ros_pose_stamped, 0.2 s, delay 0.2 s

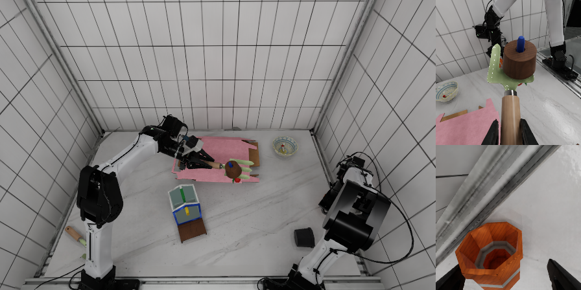R 288 -505 57, 9 -8 -99, -69 71 -12, 85. L 349 -26 249, -27 -93 -25, -95 30 -12, 23. Camera -130 -64 898, 66 1 -75, 0 -100 -1
right_pose: {position: {x: 0.2879, y: -0.5045, z: 0.0565}, orientation: {x: -0.377, y: 0.924, z: -0.053, w: 0.026}}
right_gripper: {position: 0.0854}
left_pose: {position: {x: 0.3495, y: -0.0260, z: 0.2487}, orientation: {x: 0.436, y: -0.658, z: 0.399, w: 0.467}}
left_gripper: {position: 0.0226}

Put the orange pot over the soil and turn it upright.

right_pose: {position: {x: 0.2993, y: -0.5073, z: 0.0411}, orientation: {x: -0.386, y: 0.919, z: -0.063, w: 0.045}}
right_gripper: {position: 0.0862}
left_pose: {position: {x: 0.3494, y: -0.0258, z: 0.2489}, orientation: {x: 0.436, y: -0.658, z: 0.399, w: 0.467}}
left_gripper: {position: 0.0000}
